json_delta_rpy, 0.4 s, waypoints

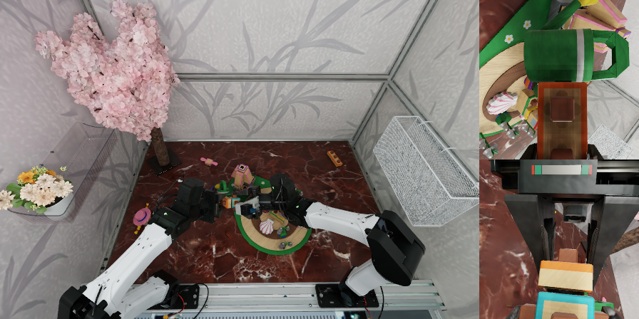R 259 78 192, 18 94 -30, 73 8 68, 54. L 264 122 189, 56 -56 -60, 71 -4 70, 31. Camera -128 68 882, 64 -1 -77, -1 -100 0

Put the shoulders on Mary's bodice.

{"right": {"position": {"x": 7.9, "y": -8.1, "z": -16.0}, "rotation": {"roll": -1.2, "pitch": 2.6, "yaw": -4.0}, "grip": 0.14}, "left": {"position": {"x": 2.0, "y": 6.0, "z": 0.0}, "rotation": {"roll": -0.9, "pitch": -1.4, "yaw": 2.5}, "grip": 0.00}}
